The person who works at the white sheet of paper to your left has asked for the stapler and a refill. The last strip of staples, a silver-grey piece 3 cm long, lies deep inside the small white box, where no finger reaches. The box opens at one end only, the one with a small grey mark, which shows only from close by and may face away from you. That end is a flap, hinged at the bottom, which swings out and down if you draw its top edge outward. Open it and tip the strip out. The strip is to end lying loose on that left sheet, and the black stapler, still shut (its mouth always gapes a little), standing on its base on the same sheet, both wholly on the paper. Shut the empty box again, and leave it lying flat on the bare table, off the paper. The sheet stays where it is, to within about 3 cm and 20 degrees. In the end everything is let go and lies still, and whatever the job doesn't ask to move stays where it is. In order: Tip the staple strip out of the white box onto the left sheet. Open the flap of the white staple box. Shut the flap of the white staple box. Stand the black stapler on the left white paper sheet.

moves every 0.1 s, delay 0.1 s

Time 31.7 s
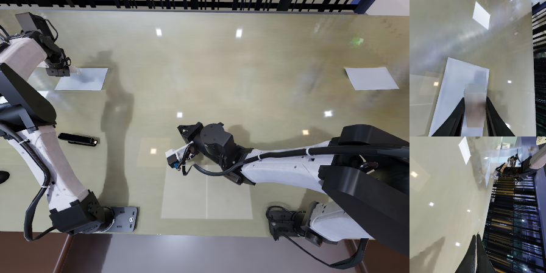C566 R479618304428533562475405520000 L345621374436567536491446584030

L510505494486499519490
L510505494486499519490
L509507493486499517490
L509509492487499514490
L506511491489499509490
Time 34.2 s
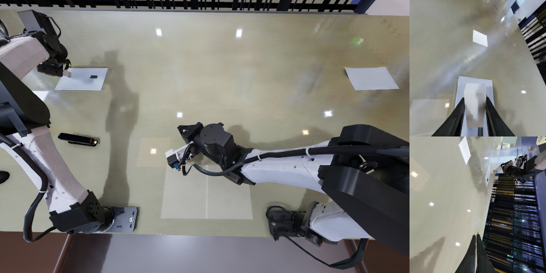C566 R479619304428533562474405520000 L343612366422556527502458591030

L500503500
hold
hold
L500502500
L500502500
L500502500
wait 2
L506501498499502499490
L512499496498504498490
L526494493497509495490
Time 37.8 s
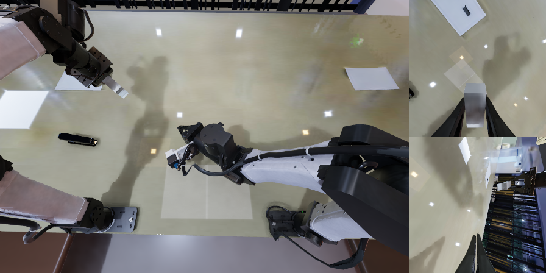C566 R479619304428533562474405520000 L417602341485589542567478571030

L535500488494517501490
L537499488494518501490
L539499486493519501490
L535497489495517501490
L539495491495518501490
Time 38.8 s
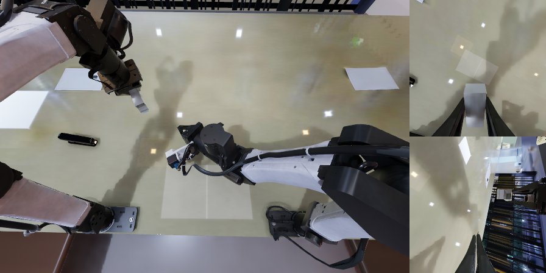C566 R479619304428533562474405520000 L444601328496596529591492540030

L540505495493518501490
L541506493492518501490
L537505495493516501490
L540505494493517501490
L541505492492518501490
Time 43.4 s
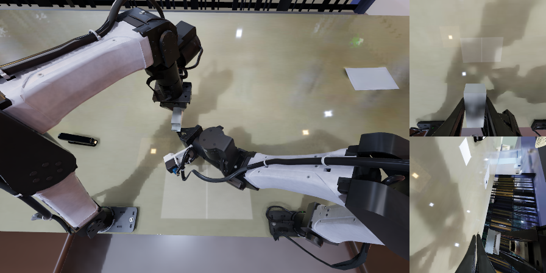C566 R478615299428533561474405519000 L478608315502600508600498495030

R499488495 L497498503
R498487497 L498498503
R497488497 L498498503
R496489498 L498498502
R496489498 L498499502
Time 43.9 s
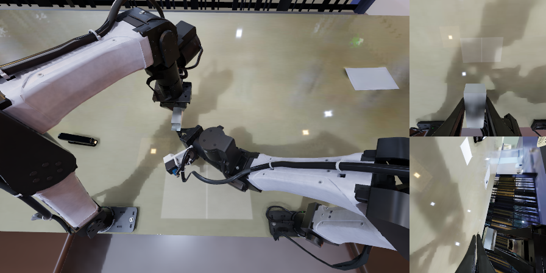C566 R479614298428534561473406520000 L478608315502600508600498495030

R496489498 L499499502
R496489498 L499499501
R496489498
R496490499
R497492500
R498496500
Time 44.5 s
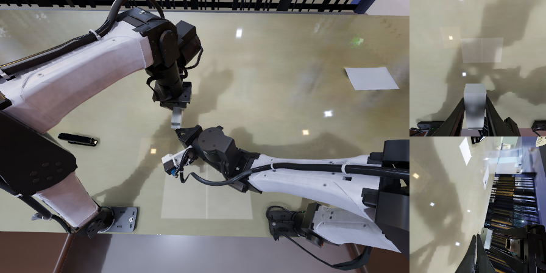C566 R478612298428533561474406520000 L478608316502600509600499495030

hold
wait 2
R500499500
R500498501
R500495502
R500493503
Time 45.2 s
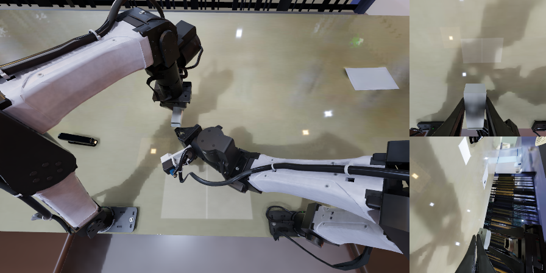C566 R478611298429533562474406521000 L478608316502600509600499495030

R500492505
R500494508
R500497509
R501499511
R503502510
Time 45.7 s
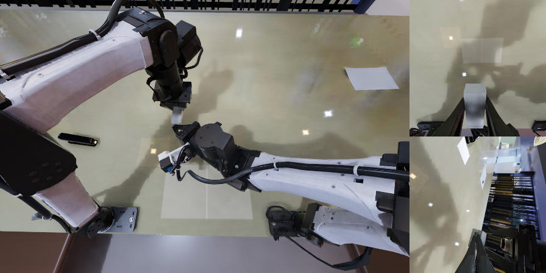C566 R477608300428532562476405520000 L478608316502600509600499495030

R502504508
R502505508
R503505508
R503506508
R503506508
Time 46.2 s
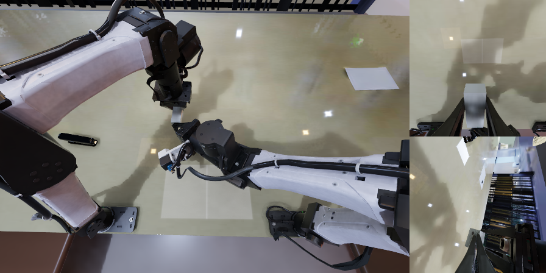C566 R477607300428532561476405520000 L478608316502600510600499495030

R503506508
R503506508
R503506508
R503506507
R503506506
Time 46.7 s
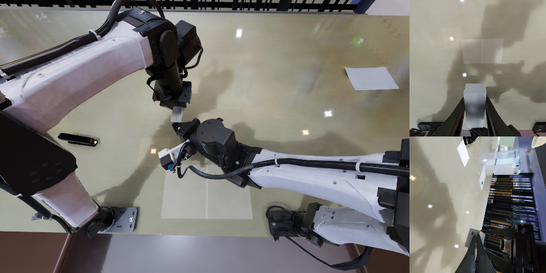C566 R477607300426532560476405520000 L478608317501599510600500496030

R504506506
R503505504
R503504504 L501500498
R504504503 L501500498
R504504503 L501500498
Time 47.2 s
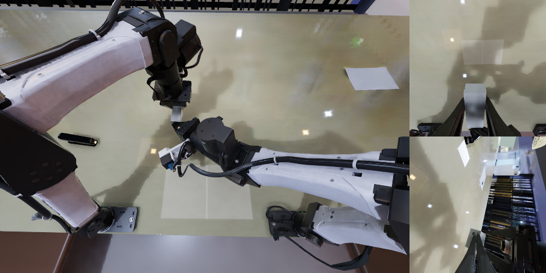C566 R476608301426532560475405519000 L478608317501599511600500496030

R504504503 L501500498
R504504503 L501500498
R504504503 L501500498
R504504502 L501500498
R504503502 L501500498
R504503502 L501500498
R504503502 L501500498
R504503502 L501500498
R506503498 L501500498
R508503495
R514503486499502499506
R519500479500501500506
R525486474501500502519 L499512500
R526476469501498504518 L498524503
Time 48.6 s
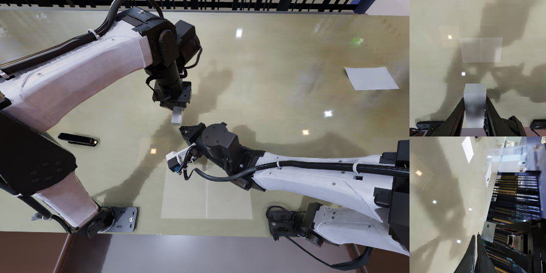C566 R486613299433537564470407522011 L478608315503600507600497496030

R512474470501494506508 L497523506503500503490
R511475469500492507526 L496530506503500504490
R516480467499491505526 L497536509504500503490
R517480466499490505512 L495538506503500504490
R516475466500489507526 L494538505502499505490
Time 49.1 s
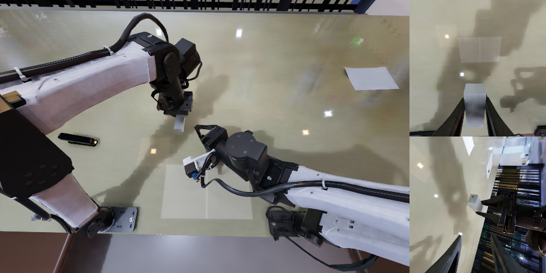C566 R499607294436536568472407522044 L479620315505600508600495496030

R515479466500489506525 L495536506503499504490
R513481466499488505511 L495536506502499505490
R502483469499487506500 L494530505501499505490
R498486471500486506518 L494527506501499505490
R497490471499486504518 L494527506501500506490
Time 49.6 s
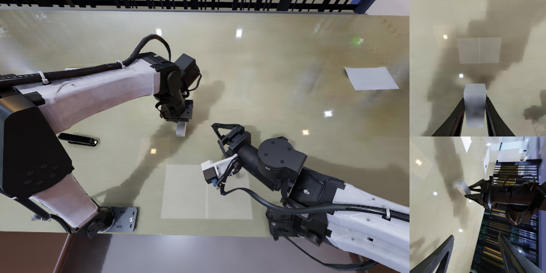C566 R511602290437534570474406523082 L479627315506599509600494496030

R497491471499486504508 L493528505501500506490
R494489472500486505500 L494527505501499506490
R493491474500486504500 L493527505500499507490
R492494475499486503500 L493525505500499506490
R491493475499486503506 L493526506500499506490
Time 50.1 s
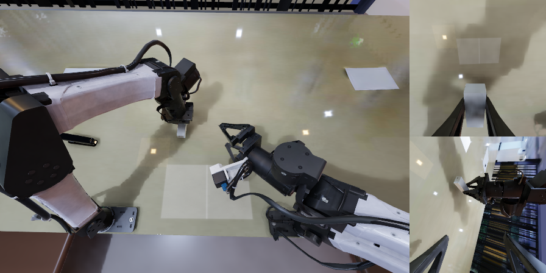C566 R515600288437534570474406523086 L479630315506599510600494496030

R490493474499486504506 L493527505500499506490
R490493475500486504500 L493528505500499506490
R488494476500486504500 L493526505500499506528
R486496477499486503500 L493523505500499506528
R485497478499486503500 L493521505501499506516
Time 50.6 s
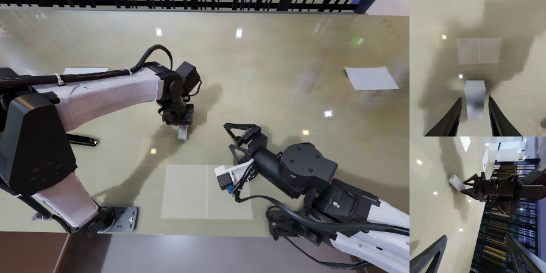C566 R517599286437534570475406523091 L479632315506599509600494496056

R484496479499486503500 L493521505501499506500
R484495479500486504500 L492520505500499506500
R484495478500486504500 L492516503500500506500
R485497480499487503500 L494509503501500505500
R487497484499489502500 L496503504502500503500
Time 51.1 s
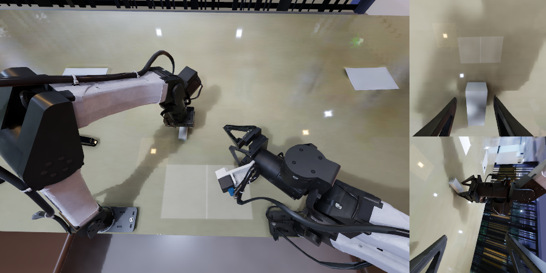C566 R516599284433533567475406521091 L478637315503600508600497496056

R490499489499492502500 L497501503
R494499493500495501500 L499501502
R497499496
hold
hold
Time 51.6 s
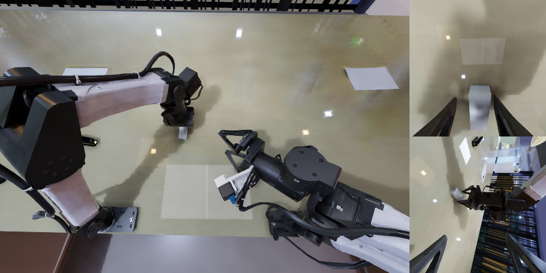C566 R514598281428532561475405520091 L478638316501600510600499496056

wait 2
L500492500
L500484500
L501468501
L504452505502500498500
L503445510507497497500
L498446510509494497500
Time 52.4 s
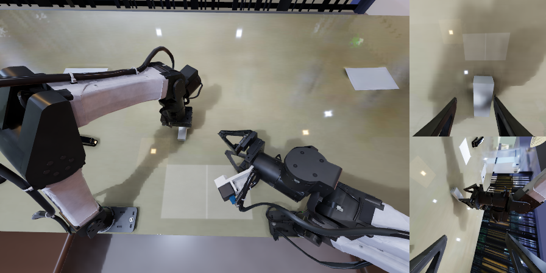C566 R513598281428532561475405520091 L476631313497600504600503497056

L486454506512489499500
L478461505514485501500
L466470500514480503500
L458480497513477505500
L454485498513475506500
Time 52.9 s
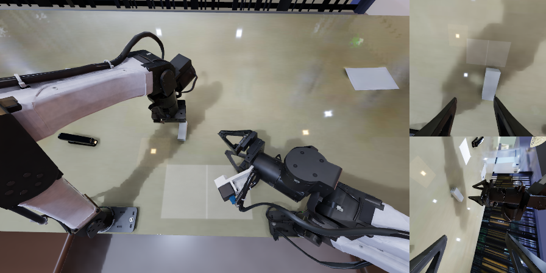C566 R513598281428532561475405520091 L467623312491599513599507512056

L454486498514475507500
L454485498515475507500
L453484497515475507500
L453484497515474507500
L453485497515474507500
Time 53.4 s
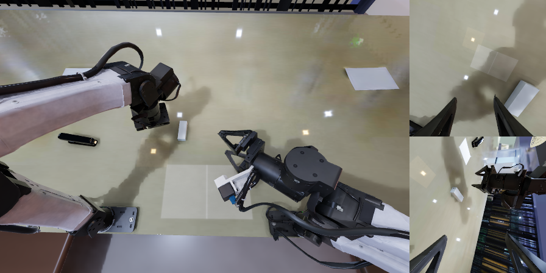C566 R513598281428532561475405520091 L450623309475595520590516540056

L454486497515475507500
L453486497516475508500
L453486497516475508500
L453486496516475508500
L453486495516475508500
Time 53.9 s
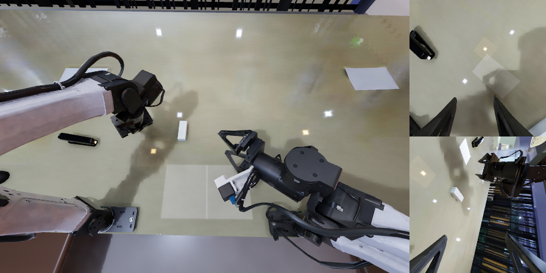C566 R513598281428532561475405520091 L433622306458588522572518567056

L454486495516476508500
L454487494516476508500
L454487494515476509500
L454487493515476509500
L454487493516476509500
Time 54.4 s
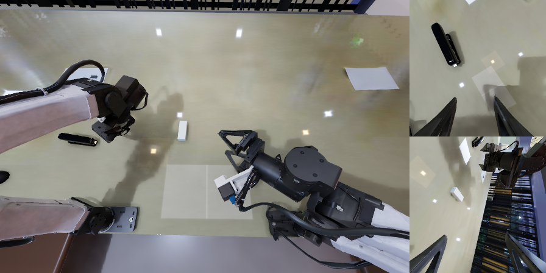C566 R514598281428532561475405520091 L416622303443580517548515587056

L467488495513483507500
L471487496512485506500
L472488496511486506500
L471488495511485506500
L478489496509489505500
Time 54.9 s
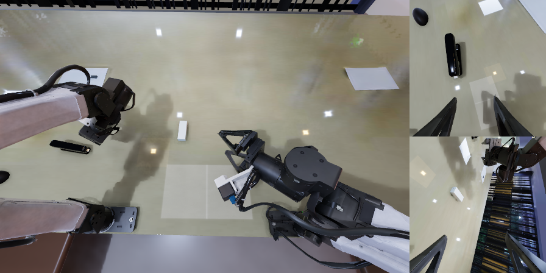C566 R514598281428532561475405520091 L404621300433574512528510596056

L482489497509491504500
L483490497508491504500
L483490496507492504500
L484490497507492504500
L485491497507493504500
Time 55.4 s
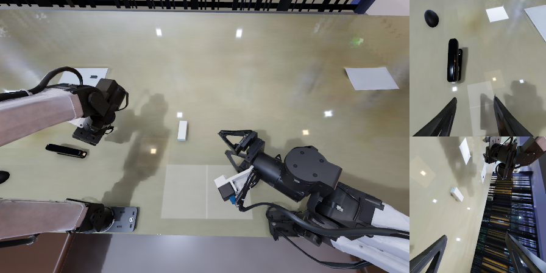C566 R514598281428532561475405520091 L399621299430571509519506598056

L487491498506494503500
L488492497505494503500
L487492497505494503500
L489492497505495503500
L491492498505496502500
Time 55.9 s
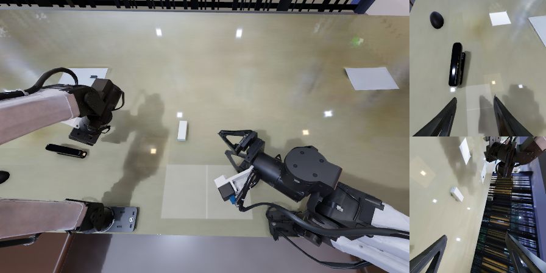C566 R514598281428532561475405520091 L396620299428569507513503599056

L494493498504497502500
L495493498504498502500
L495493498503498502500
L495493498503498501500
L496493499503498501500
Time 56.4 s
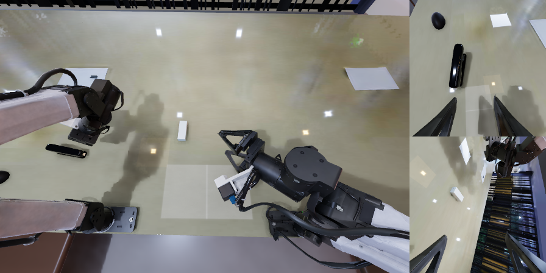C566 R514598281428532561475405520091 L395620299427568507511501599056

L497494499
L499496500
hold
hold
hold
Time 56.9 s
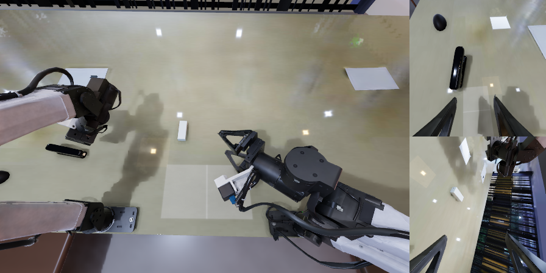C566 R514598281428532561475405520091 L394619299426567508511500599056

L495500495
L490502489500501500500
L482504478
L477506472498504500500
L482506477496505500500
L484509481494507500500
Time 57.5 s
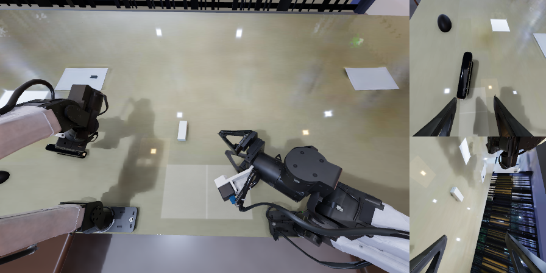C566 R514598281428532561475405520091 L386619291426566510508494599056

L484515484493507499500
L483522487493506499500
L486528493493506498500
L489532498492506497500
L492533498491506497500
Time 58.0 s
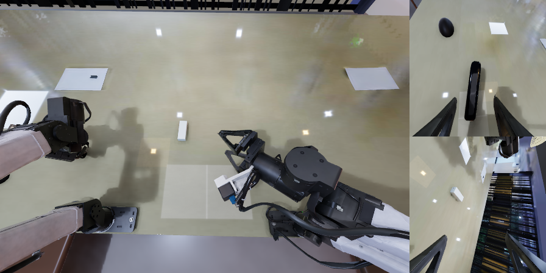C566 R514598281428532561475405520091 L378624288424564512509492599056

L495532498491506496500
L498526498492505496500
L499523499493504496500
L500521499494504497500
L501521499495504497500
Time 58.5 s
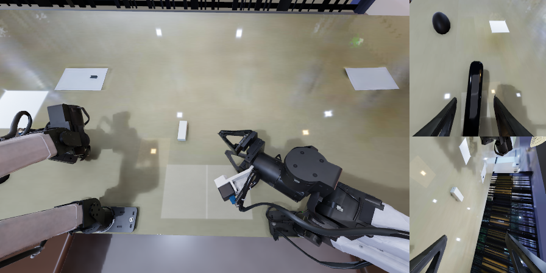C566 R514598281428532561475405520091 L375632288425565512511495599056

L501520498495503496500
L501519499495503496500
L502516499496503497500
L503516499496503497500
L503517498496503497500
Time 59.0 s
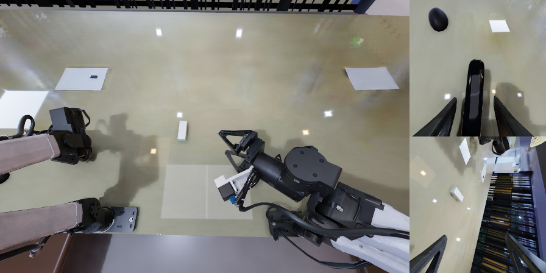C566 R514598281428532561475405520091 L374634288425565512512496599056

L503515498495503497500
L504513498495503496500
L504511499496503496493
L504511499496503497493
L504510500496503497486
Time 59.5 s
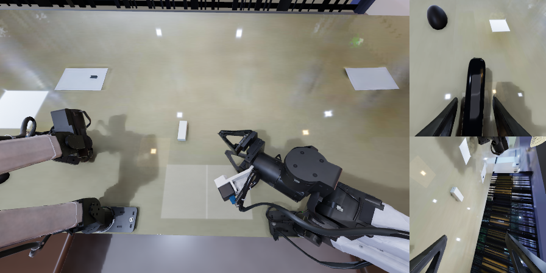C566 R514598281428532561475405520091 L373636287425565511512497599050

L504510499496503497486
L503508500497502497486
L502505500499502498486
L501503500500501499486
L501502500500500499486
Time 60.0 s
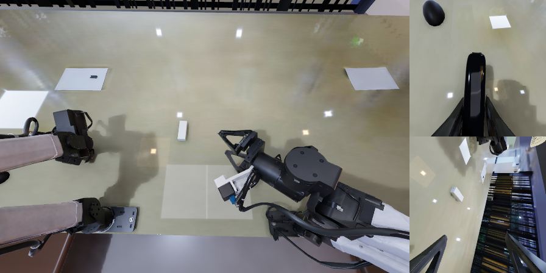C566 R514598281428532561475405520091 L374638287426567511514499599030

L501502500500500499493
L501502500500500499493
L501502500500500499493
L501502500
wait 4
L501495500
L500488499
L499475502
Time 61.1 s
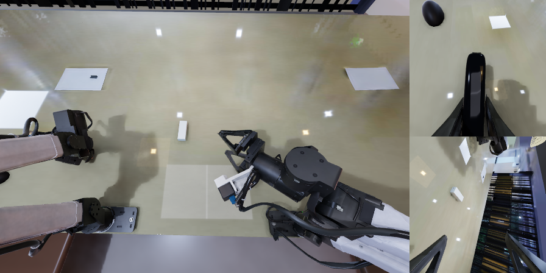C566 R514598281428532561475405520091 L374638287427568510514501599030

L498464507
L491456527506503502490
L483449545510505505490
L479450554509506506490
L479457551505507506490
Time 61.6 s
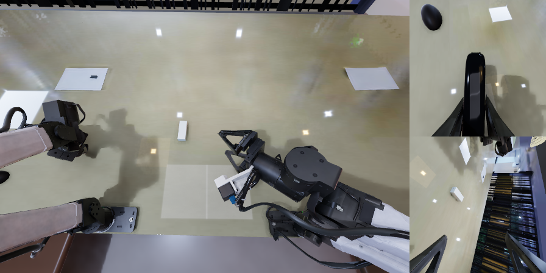C566 R514598281428532561475405520091 L373628295431571514520500598029

L480465548503508506490
L484471533502506506490
L484469534503506506490
L481465540504506506490
L479462548504507506490
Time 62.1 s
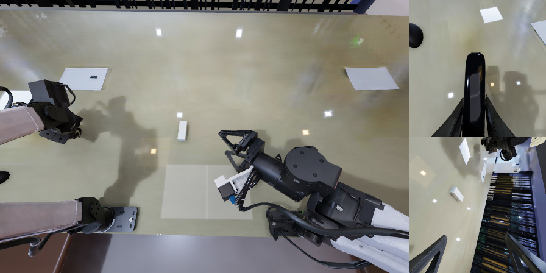C566 R514598281428532561475405520091 L370625306433572519528501596029

L483466536504505506490
L484468535503505506490
L482469538503506506490
L479467546504506506490
L479468548504507506490
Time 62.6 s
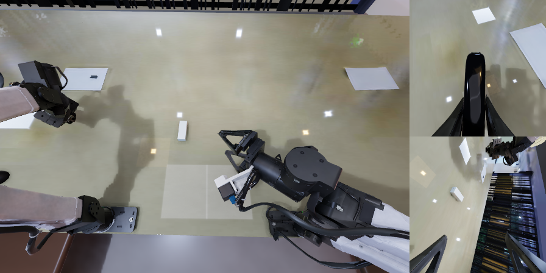C566 R514598281428532561475405520091 L365621320435572525536501593029

L479470550504507506490
L480473546504507506490
L480478545504507506490
L480480547504507506490
L480481546504507506490
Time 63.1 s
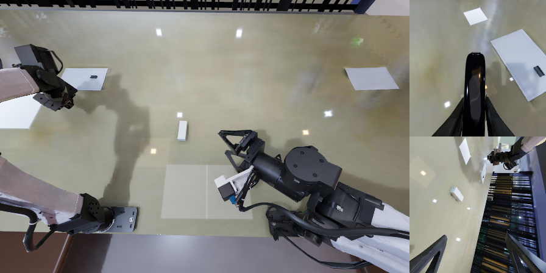C566 R514598281428532561475405520091 L360621337438572531545501589029

L480481547505507506490
L480481548505507506490
L480480547506506506490
L480481547505506506490
L480481548505506506490
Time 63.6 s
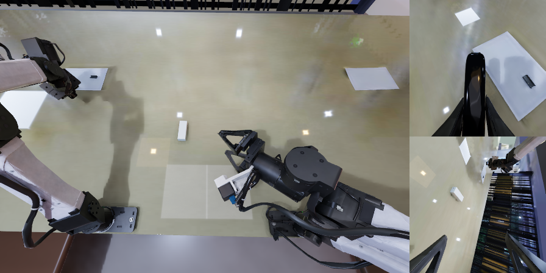C566 R514598281428532561475405520091 L355626353441572537553501584029

L481480544505505505490
L481482542505505505490
L482482541505505505490
L484480534505504506490
L486480529505503506490
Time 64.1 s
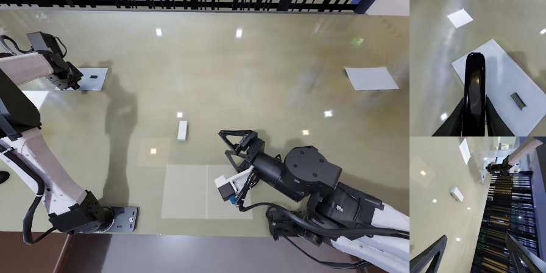C566 R514598281428532561475405520091 L351630367445572542560500580029

L486478527505503505490
L486477526505502505490
L487476520505501505490
L489475518505500506490
L489475517505500506490
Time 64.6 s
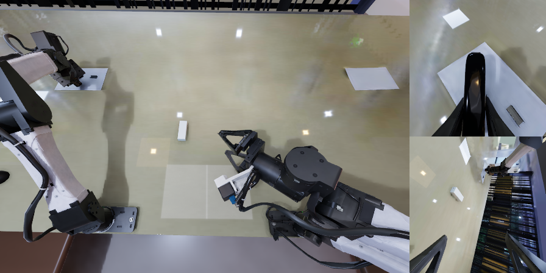C566 R514598281428532561475405520091 L349633373447573543563499578029

L489475517505500506490
L490476516504500505490
L490476515505500505490
L490475515505500506490
L490474515505500506490
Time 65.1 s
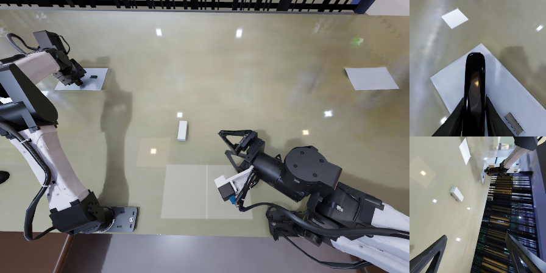C566 R514598281428532561475405520091 L348635376447573544564500577029

L490472513505499506490
L491472511505499506490
L491472509505499506490
L492471509505499505490
L492472509505499505490
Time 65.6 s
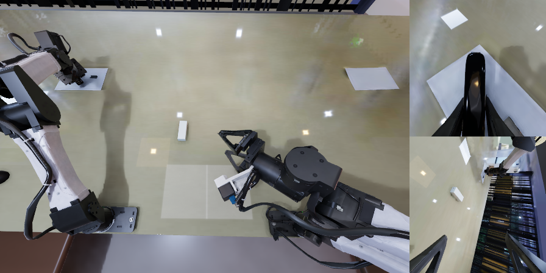C566 R514598281428532561475405520091 L347635377447573544564500577029

L492472509506499506490
L492476507505499505490
L494482502503498504490
L495484501502498503490
L497488500
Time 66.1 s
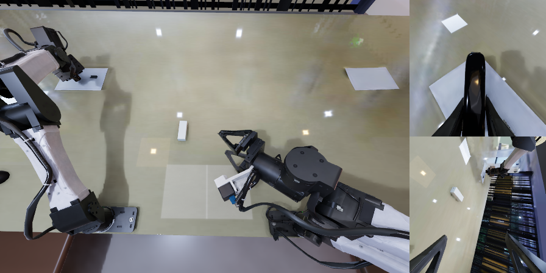C566 R514598281428532561475405520091 L346630380445569546564499577029

L498490500
L499493500
L500494500
L500494500
L500494501
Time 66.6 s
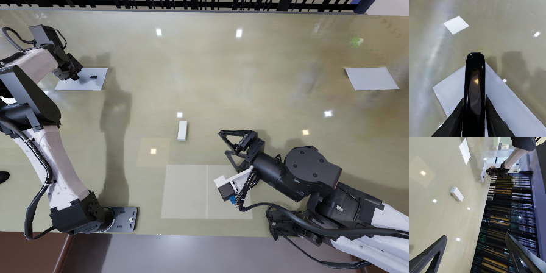C566 R514598281428532561475405520091 L345629380443569546563500578029

L500495500
L500495501
L500495501
L500495501
L500495501
L500495501
L500496501
L500496501
L500496500
L501496500
L500497500
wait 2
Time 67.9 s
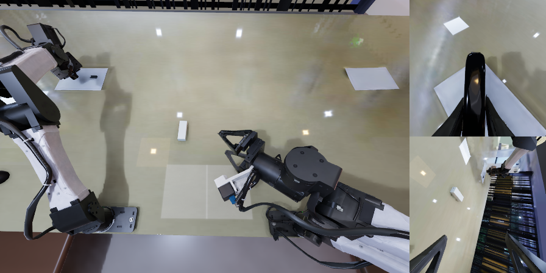C566 R514598281428532561475405520091 L345628380443568546563500578029

L501502500
L501502500
L501502500
L500502500
L501502500
L501502500
L501502500
L501505500
L501508500
L501514500
L502520500
L503524497
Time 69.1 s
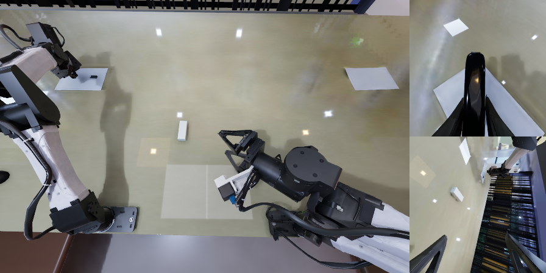C566 R514598281428532561475405520091 L345626381442566549563498578029

L504531495496500498490
L505533494495500498490
L505534495495500498490
L505536494495500498490
L505538494495500498490
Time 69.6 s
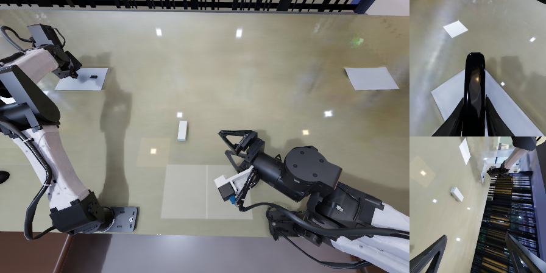C566 R514598281428532561475405520091 L344627382442564550563497577029

L505539493494500498490
L505537493494500498490
L505537493494500498490
L505538493494500497490
L505536493493500497490
